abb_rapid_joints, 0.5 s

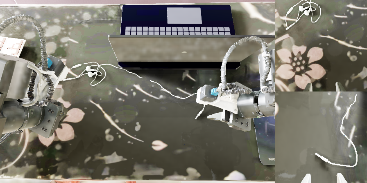R joints 0 80 39 -34 -35 -78, 254 -184 60, 22 57 -79, 97 -17 15, 33. L joints -22 55 46 -52 2 3, 219 184 151, 45 -23 -86, -44 -90 1, 31. Camera -13 -15 691, 45 3 -89, 1 -100 -3
T_ROB_R: MoveAbsJ [-0.2,79.5,38.8,-33.7,-34.8,-77.9], vmax, fine, tool0;
T_ROB_R: g_MoveTo 33.2;
T_ROB_L: MoveAbsJ [-22.3,54.6,46.5,-51.8,2.2,3.2], vmax, fine, tool0;
T_ROB_L: g_MoveTo 30.8;

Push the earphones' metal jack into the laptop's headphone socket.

T_ROB_R: MoveAbsJ [0.4,90.3,41.8,-30.9,-39.3,-86.0], vmax, fine, tool0;
T_ROB_L: MoveAbsJ [-22.4,54.5,46.3,-51.0,2.0,3.2], vmax, fine, tool0;
T_ROB_L: g_MoveTo 31.1;
